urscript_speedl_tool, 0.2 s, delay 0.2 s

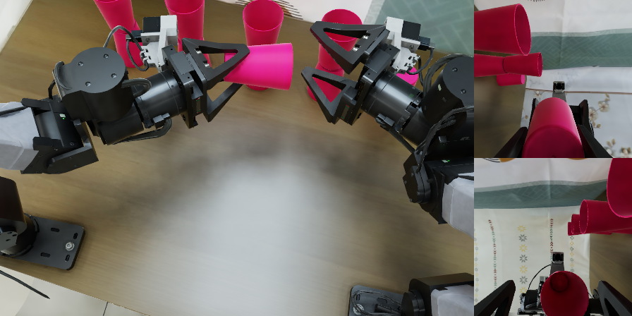R 99 484 359, -76 1 64, 0 100 -1, 91. L -4 492 347, 88 6 48, 5 -100 3, 49. Camera 705, -1 92 40, 100 1 0

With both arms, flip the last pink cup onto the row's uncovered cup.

speedl(in_tool([0.000, 0.000, 0.000, 0.00, 0.00, 0.00]), a=5) # right
rq_move(1) # right
speedl(in_tool([0.001, 0.004, 0.001, -0.02, 0.00, 0.02]), a=5) # left
rq_move(122) # left
